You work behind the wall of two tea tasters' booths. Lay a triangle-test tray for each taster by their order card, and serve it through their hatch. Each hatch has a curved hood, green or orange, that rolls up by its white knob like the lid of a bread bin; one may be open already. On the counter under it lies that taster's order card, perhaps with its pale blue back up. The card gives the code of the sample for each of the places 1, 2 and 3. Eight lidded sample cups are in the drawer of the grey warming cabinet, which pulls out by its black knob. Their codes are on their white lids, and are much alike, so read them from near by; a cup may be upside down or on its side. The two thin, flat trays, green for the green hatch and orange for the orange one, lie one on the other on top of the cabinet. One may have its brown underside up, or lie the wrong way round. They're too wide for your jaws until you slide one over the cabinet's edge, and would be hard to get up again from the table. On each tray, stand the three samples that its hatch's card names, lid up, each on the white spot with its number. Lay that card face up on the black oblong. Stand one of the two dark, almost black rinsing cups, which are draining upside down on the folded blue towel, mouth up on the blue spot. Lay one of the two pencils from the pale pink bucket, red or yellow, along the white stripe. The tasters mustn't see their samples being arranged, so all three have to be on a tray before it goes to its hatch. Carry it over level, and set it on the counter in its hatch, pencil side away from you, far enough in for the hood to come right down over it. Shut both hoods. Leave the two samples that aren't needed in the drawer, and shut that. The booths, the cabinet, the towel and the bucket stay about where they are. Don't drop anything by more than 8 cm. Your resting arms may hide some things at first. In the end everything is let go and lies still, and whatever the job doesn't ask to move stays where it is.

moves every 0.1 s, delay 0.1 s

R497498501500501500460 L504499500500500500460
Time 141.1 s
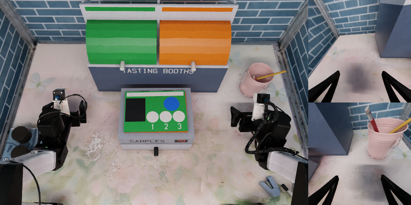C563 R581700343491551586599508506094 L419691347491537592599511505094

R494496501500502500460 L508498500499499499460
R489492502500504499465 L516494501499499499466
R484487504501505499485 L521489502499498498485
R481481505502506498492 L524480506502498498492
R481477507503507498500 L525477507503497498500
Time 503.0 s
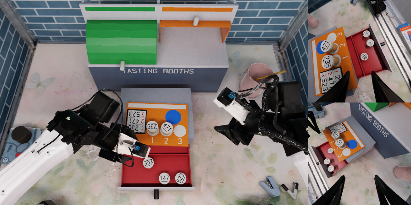C563 R547658314453577543560492579066 L487675295557581492463517409049

R531490506506523511500 L527513488503526509500
R532490507506523512500 L528514487503526509500
R522493507505516509500 L522514487502525509500
R511495507504509505500 L516513487502524509500
R502498507503504503500 L513512487502524509500
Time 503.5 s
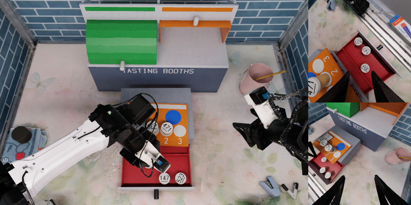C563 R560654313460570560581497559066 L501681289545586477433515427049

R501500507503502502500 L513511486502525509500
R501500507503502501500 L518513485501526510500
R501500507503501500500 L520515485501527511500
R501500507503501500500 L520516485501526511500
R502500506503501500500 L516515485500524511500
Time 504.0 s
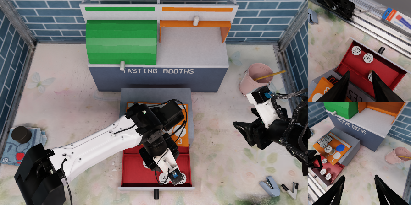C563 R560654314459569560582498557066 L511686284529590469413512452049

R501500504 L508511488500519510500
R501499502 L504509490500516509500
L501508491500514509500
L501507492499512508500
L500507492499511508500
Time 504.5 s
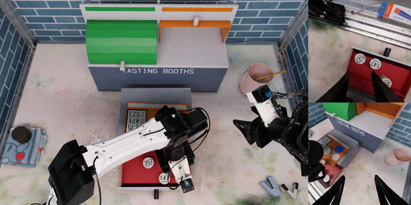C563 R560654315460567562582497557066 L519690281517593466404507472049

L498507492499509508500
L497506492499508507500
L496506492498507507500
L497505494498506506500
L499506496499504506500
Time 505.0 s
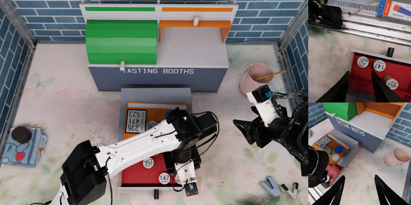C563 R560654315460567562582497557066 L522692279512593466402505481049

L496505496499503505500
L494504495499502505500
L492503495498502505500
L492503495498502505500
L492503495498502505500
L492503495498502506500
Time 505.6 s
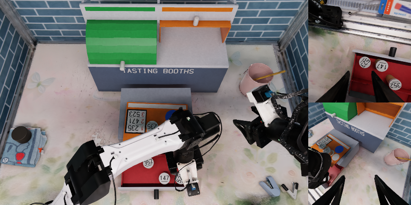C563 R560654315460567562582497557066 L523692279511593466402505483049

L493503496499502505500
L496503497499501504500
L497501498
hold
hold
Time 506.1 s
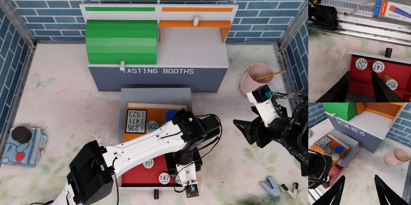C563 R560654315460567562582497557066 L522693278506593464401500484049

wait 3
L502504500501502499500
L503507499501503498500
L503512498501504498500
L502516497501505498500
L501517497500505499500
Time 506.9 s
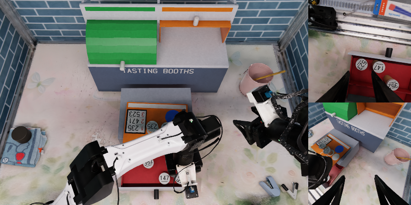C563 R560654315460567562582497557066 L522694277505593464401501487049

L502515498500504499500
L502513499501504499500
L501514498501503499500
L500511498
L500510498500502500500
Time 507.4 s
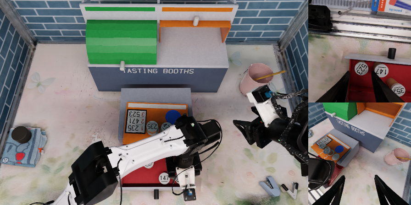C563 R560654315460567562582497557066 L522698276503593464400500492049

L500508499
L499507499
L499506499
L499505499
L500504499
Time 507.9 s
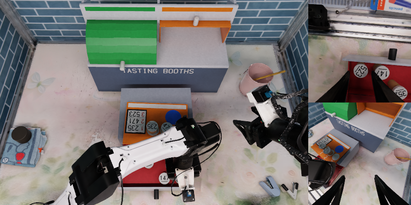C563 R560654315460567562582497557066 L521700276503593464400500493049

L500504499
L500503500
L501500500
hold
hold
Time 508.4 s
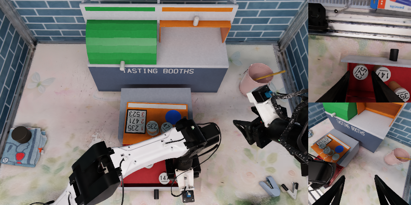C563 R560654315460567562582497557066 L521701276503593464400500493049

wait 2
L500500500
L501502501
L502504501
L502507501500500499500
L502507501
L501509501
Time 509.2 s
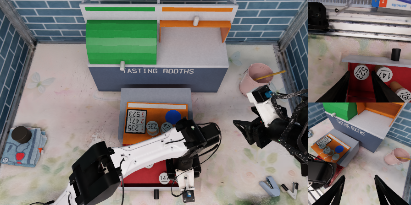C563 R560654315460567562582497557066 L522702276503593464400501493049

L502509501
L501510500
L499509500
L498508499499500501500
L499506500
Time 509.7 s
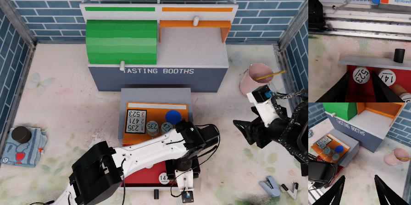C563 R560654315460567562582497557066 L521704276503593464400501494049

L500504500
L500503500
L500503500
L500503500
L500503500
L500503500
L500503500
L500502500
hold
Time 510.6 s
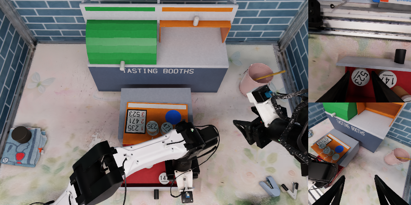C563 R560654315460567562582497557066 L521706276503593464400500494049

hold
hold
R500500500500500500495 L501500500500499500495
R500500500500500500495 L501499500500499500495
R500500500500500500490 L501500501500499500490
R500500501500500500490 L501499500500499500490
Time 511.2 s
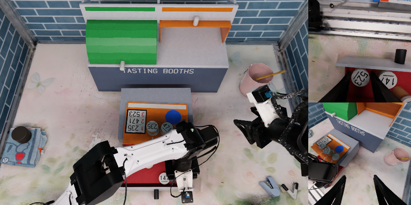C563 R560654315460567562582497557060 L521706276503593464400500494043

R500500500500500500490 L501499500500499500490
R500500500500500500490 L501499500500500500490
R500500500500500500490 L501499500500500500495
R500500501500500500490 L501499500500500500495
R500500500500500500490 L500499500500500500495
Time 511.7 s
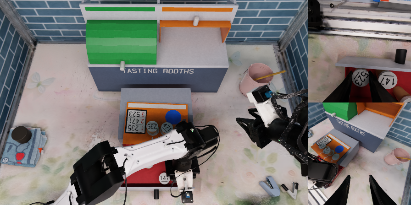C563 R560654315460567562582497557041 L521706276503593464400500494036

R500500500500500500490 L500499500500500500505
R500500500500500500492
hold
hold
hold
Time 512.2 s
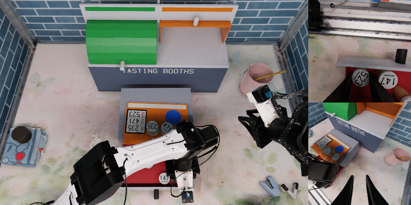C563 R560654315460567562582497557028 L521706276503593464400501494036

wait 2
R503499505502504501500
R506498510503508501500
R512498519506515503500 L497494499499500501500
R517499526508521503500 L495488498499500502500
R521501529510525504500 L493476497498497504500
R523499531511528505500 L490466497497494505500
R525498531512529505500 L493462503498487504500
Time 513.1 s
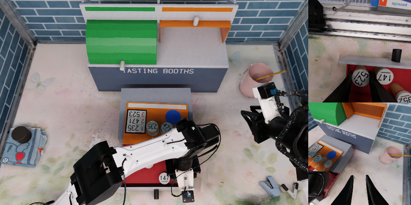C563 R564655320469562572591498541028 L521702276502593464400499493036

R526496532513530505500 L495462506499481503500
R527497531514530506500 L496462510499476501500
R527496530514530506500 L497460514500473500500
R527495528515531506500 L498456516500471499500
R527494528515531506500 L500454516501471498500
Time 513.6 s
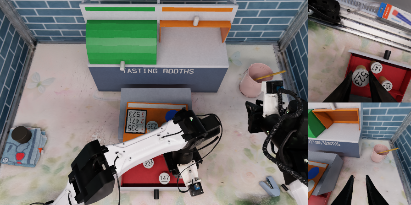C563 R572659329490554584599501511028 L522692280506593464405494470036

R528496528515531506500 L499454515501471498500
R529498527514531507500 L497456514501471498500
R528498525514531507500 L497458515500471498500
R528497523515531507500 L497459517501471498500
R527498522515531507500 L498461519501470497500
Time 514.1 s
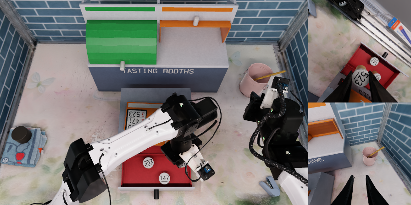C563 R579662338515545588598507480028 L523681287517594470420494440036

R527500520515532507500 L497462519502470497500
R527501519514531507500 L497465521502471497500
R527502518514531506500 L498466524503471497500
R527501516514531506500 L499470528504471496500
R525500517514531506500 L498476531505470497500
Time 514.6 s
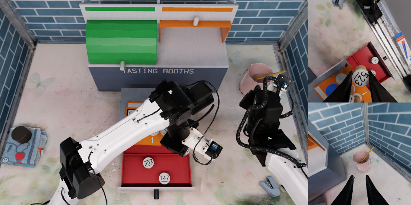C563 R587669345540540583586516451028 L524671295527594477446495416036

R523498520514531506500 L499483535505470497500
R522498523514531505500 L501485540506470496500
R522501523513531504500 L502489544507470495500
R521505521512530504500 L503494546507470496500
R516500512511523503500 L503497536506478496500
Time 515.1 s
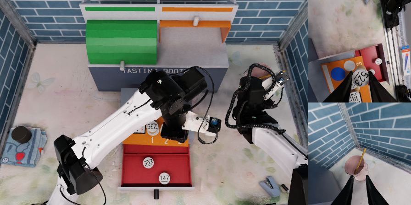C563 R594675355563537569565524428028 L523668306532594488478495403036

R516499508510524502500 L504497526505486497500
R518501504509525502500 L505498518505492497500
R515502504507521501500 L505499515505496498500
R514506501504519500500 L504499514505497498500
R513507499503517500500 L504499513505498498500
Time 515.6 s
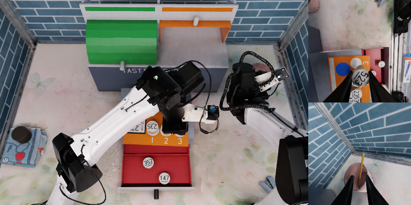C563 R599676361575534557545536418028 L522668311534594493492496400036

R511505502503516499500 L504498513505498497500
R511505501502514499500 L504498513505498497500
R511506499501514498500 L503498511504498498500
R511505498501512498500 L501499508503499499500
R509503499500510497500 L500499504
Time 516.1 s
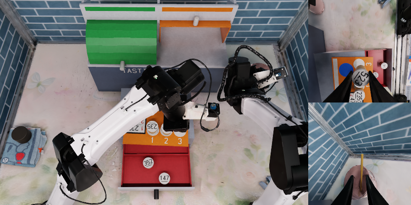C563 R601677363580535549535540415028 L523668313535594496493499400036

R507502500500508497500
R506501499499507497500
R505501497499506496500
R505502495499506496500
R506502495499505496500
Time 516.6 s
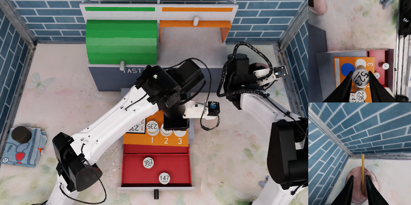C563 R602678365582535546531542415028 L523668314536593498494500400036

R505502495498505496500
R505502495498505496500
R504502496499505497500
R503500497499503498500
R502498499
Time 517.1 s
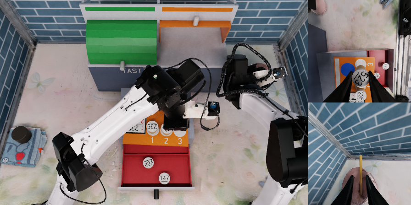C563 R603679364584533543529540413028 L523668314535593498494500400036

R501498499
hold
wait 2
R503500503 L502502501501500499500
R507500506501499500500 L504505503502500498500
R514502510 L504513504502500497500
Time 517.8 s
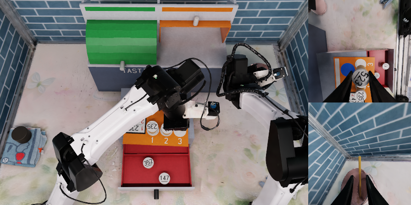C563 R604678364585533541528539412028 L524668315535594498494500400036

R517505513 L503514503502500497500
R513507513 L503506503503500496500
R509507514501497500500 L504498504505500494500
R505505514501496501500 L504495503505500494500
R505505513501496501500 L502496502504500495500
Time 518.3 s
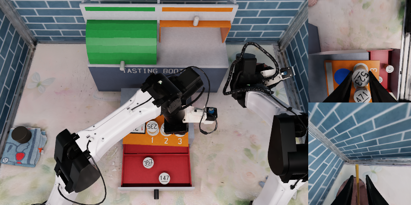C563 R611680365587532539526539411028 L524678315534594497494498400036

R503504511501496501500 L502496502503500496500
R503504510501497501500 L501497501502500497500
R502505510501497501500 L500498500
R503506510501497501500 L499499499
R504506510501497501500 L499500498501500499500
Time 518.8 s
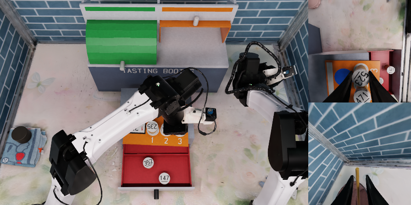C563 R614681367587531539526539411028 L524678315536593498494500400036

R503505510501497501500 L498501498
R500503509501496501500 L498501498
R498502508501496501500 L498501498
R497501507501496501500 L498501498
R497502507501496501500 L498501498
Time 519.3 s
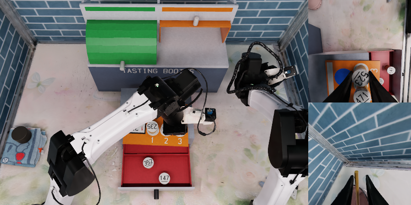C563 R615682368587531539526539411028 L524677315536593499494501400036

R497502506501497501500 L498501498
R497502506501497501500 L498501499
R497502505 L499501499
R498502503 L498501499
R499501502 L498501499
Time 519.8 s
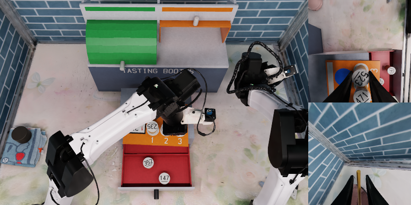C563 R615682369586532541527539412028 L523677315537593499494502400036

L499501499
L499501499
L499501499
L499501499
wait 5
R500501499499500500492 L499501499499500501531
R500501499499500500492 L499500499499500501531
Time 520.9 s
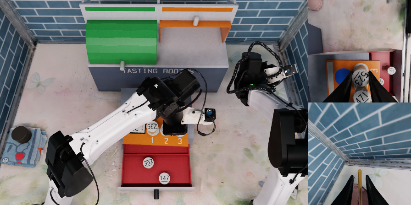C563 R615683369585532542528540413026 L523678314536593499494501400042

R500501499499500500485 L501500501500500500518
R500501499500500500487 L504499503
R500501499499500500489 L505498504
R500501499499500500493 L505498504
R500501499500500500494 L505498504
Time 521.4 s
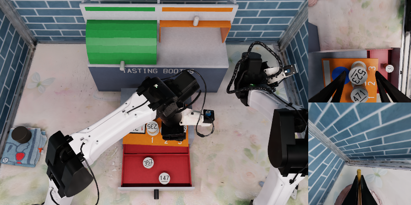C563 R615683369585532542528540413007 L522678313535594497494499400066

R500501500500500500495 L504499503
R500501500500500500495 L503500503
L501499501
L500497500499500500500
R501498499499500500494 L495489496498500502500
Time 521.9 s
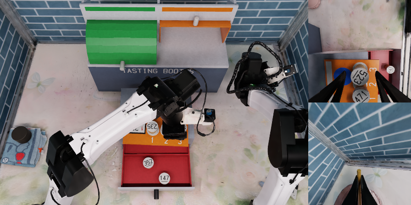C563 R615683369585532542528540413006 L523677314536593498494501400066

R502494498 L491481492496500504500
R504487496497500500494 L489479495498498503500
R506479495496500500494 L488482499500495500500
R509468493496500500494 L480488503501490499500
R512458492497500500494 L472486505503486497500
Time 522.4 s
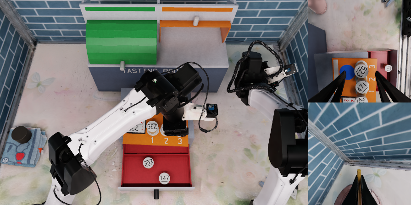C563 R615683369585533541528538412007 L524671315537593500495502400066

R512445491498499500494 L465478506506483495500
R511438492499499500494 L464470506508482493500
R507449494 L476473505507487493500
R505451494499499500494 L477480504506488494500
R505453492497499501494 L475489502504487495500
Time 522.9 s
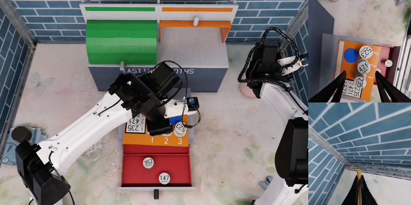C563 R620668367585535539527534410006 L511667317538592510513505401066

R506452492497499501494 L472493499503487497500
R501443492500496499494 L466488500504485496500
R495440493502494497494 L463485501506484494500
R492447493503493496494 L457489500505482494500
R492452494504494496494 L455491501505481494500
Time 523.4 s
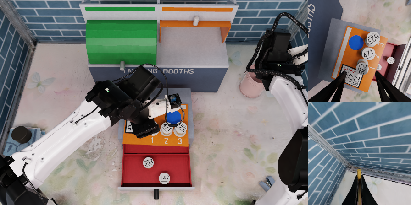C563 R621655366585535540530531410007 L498667317538591518529506405066

R482461496501490494494 L457495501505481494500
R472466498500485492494 L458498501505481494500
R462473497497481491494 L458501500505481494500
R459479494496479490494 L458501501505481494500
R459483493495479489494 L458502501505481494500
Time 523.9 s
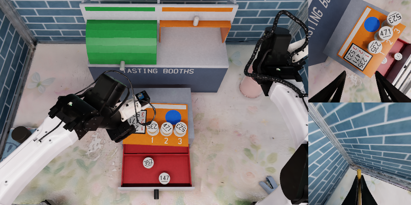C563 R613648365580532550545522413007 L479668318536589529551507414066

R459487493494478489494 L459503501505482494500
R458489492494478489494 L459505499505482494500
R457490491493478490494 L458506498505482495500
R467488492496484492494 L470503498505487496500
R468488492497484493494 L472503498505488496500
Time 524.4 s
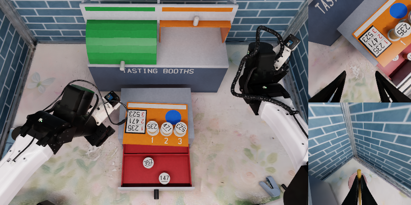C563 R597651363569533565568502427007 L460672318532586540570507429066

R470490491497485493494 L473504499505488496500
R471492491497485494494 L472506498504488496500
R473490492498486495494 L476504498504490496500
R478489493500488496494 L482502498504492497500
R481489493500490497494 L486502498503493497500
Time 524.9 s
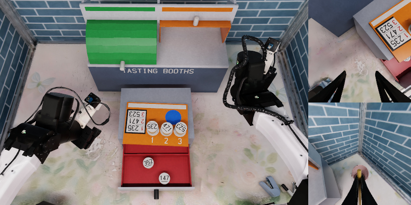C563 R586653361560535572579489440007 L448674318527584547581507441066

R483489494501491497494 L489501498503495497500
R485487495502493498494 L490501498503495497500
R487488495502493499494 L491501498503496497500
R488488495502494499494 L493501497503497497500
R490488495503494500494 L495500497503497497500
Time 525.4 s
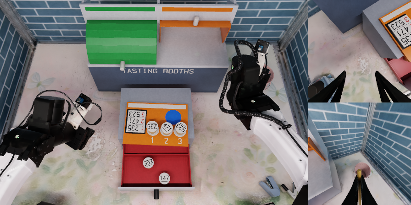C563 R581654360555536576583483447007 L443676318524584550585507448066

R491488494503495500494 L496501497503498497500
R492488494504496501494 L497501497502498497500
R493486495504497501494 L498500497502498497500
R494486496504498501494 L500500497502499498500
R496486496505498502494 L501499497502500498500
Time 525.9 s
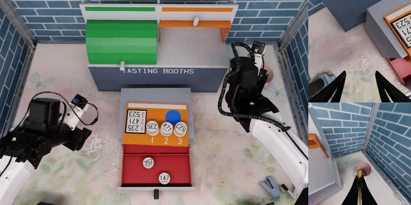C563 R579655359553536577585481451007 L441676317523583551586507450066

R497485496505498502494 L501499497502500498500
R497486496505498502494 L501499498
R497486496505498502494 L501499498
R497487497504499501494 L501499498
R498491499503499501494
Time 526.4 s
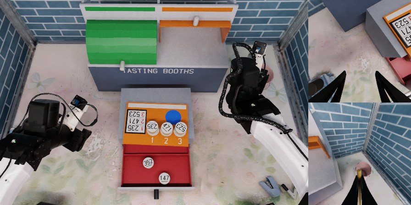C563 R578652358552535578585483451007 L441676317523582551586507450066

R498497501
hold
hold
hold
R489504499496495497494 L490502501501496499500
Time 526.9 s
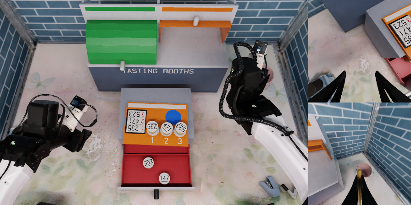C563 R578651358551534579586484451007 L441676317524582552587506450066

R479508497492489493494 L480503503503492498500
R468511494489484490494 L470505503504489498500
R465514491486482489494 L468504503505488498500
R464516489485481488494 L466504504505488498500
R464517488484481487494 L465504504505488499500
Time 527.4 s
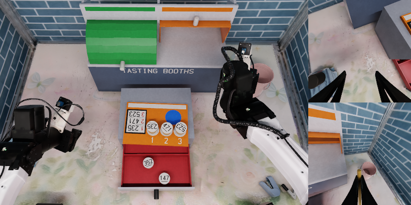C563 R567653358541536584591474467007 L430678317518580558593504465066

R463518487483480487494 L464505504506488499500
R463518486483480486494 L464505504506488500500
R463516487484480487494 L463505504507488500500
R463512488485480487494 L462504505507488501500
R462510489485479488494 L460504505507488501500
